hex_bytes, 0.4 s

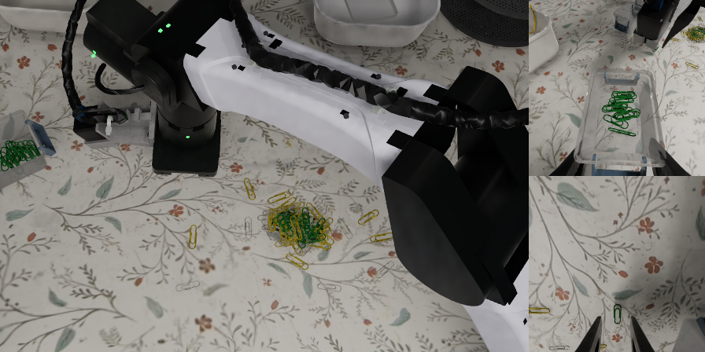R -57 669 278, -7 100 2, 1 -2 100, 25. L -275 626 241, 69 58 44, 54 0 -84, 56. Camera 704, 4 93 36, 100 -5 0

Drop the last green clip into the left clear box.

7FE7FC80A7FE7F2809B837FC803800800800800D8D
